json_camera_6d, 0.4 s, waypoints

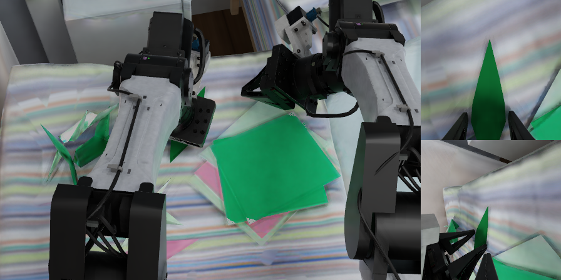R 57 -73 897, -74 12 66, 65 38 66, 0. L -39 -21 921, 11 19 97, 94 28 -16, 48. Camera 810, 0 -48 -87
{"right": {"position": [0.057, -0.073, 0.897], "rotation": [0.175, -0.916, 0.362, 0.647, 0.384, 0.659], "gripper": 0.000}, "left": {"position": [-0.039, -0.021, 0.921], "rotation": [0.308, -0.940, 0.150, 0.945, 0.283, -0.165], "gripper": 0.048}}

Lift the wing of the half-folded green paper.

{"right": {"position": [0.028, -0.062, 0.902], "rotation": [0.179, -0.914, 0.363, 0.648, 0.387, 0.655], "gripper": 0.000}, "left": {"position": [-0.046, -0.012, 0.876], "rotation": [0.298, -0.952, 0.068, 0.944, 0.284, -0.166], "gripper": 0.040}}
